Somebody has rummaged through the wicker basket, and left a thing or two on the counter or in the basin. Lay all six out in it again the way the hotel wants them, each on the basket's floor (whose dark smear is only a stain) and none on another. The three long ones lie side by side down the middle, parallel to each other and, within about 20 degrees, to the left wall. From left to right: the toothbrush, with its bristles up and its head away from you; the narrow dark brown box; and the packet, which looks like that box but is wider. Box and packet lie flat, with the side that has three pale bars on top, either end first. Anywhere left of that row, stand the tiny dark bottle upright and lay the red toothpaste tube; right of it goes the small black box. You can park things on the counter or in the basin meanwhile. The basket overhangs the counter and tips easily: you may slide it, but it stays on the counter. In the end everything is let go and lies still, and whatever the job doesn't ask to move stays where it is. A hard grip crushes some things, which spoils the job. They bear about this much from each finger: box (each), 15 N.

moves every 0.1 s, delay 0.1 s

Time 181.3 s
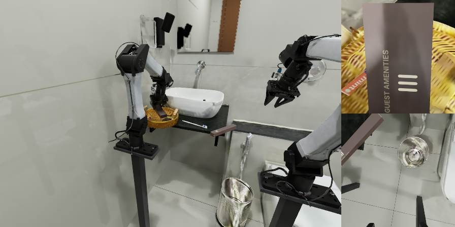C522 R606553403494591542596516478040 L478586485482590539592502539040

L514499502498529496500
L515500501497529496500
L515501501497529496500
L515502501496529497500
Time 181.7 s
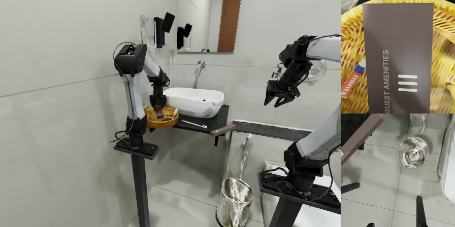C522 R606553403494591542596516478040 L480587483495593535599500513040

L514505499496529497500
L514511499496529498500
L514515501496528498500
L512515502497521499500
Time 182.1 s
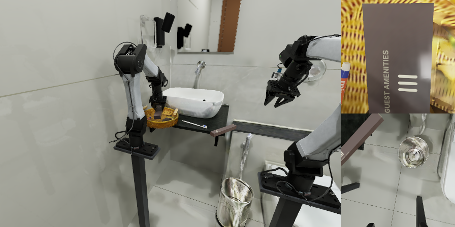C522 R606553403494591542596516478040 L483589481506595529599498487040

L511516505499517499500
L510513507501514499500
L509512509502512499500
L509511511502510499500
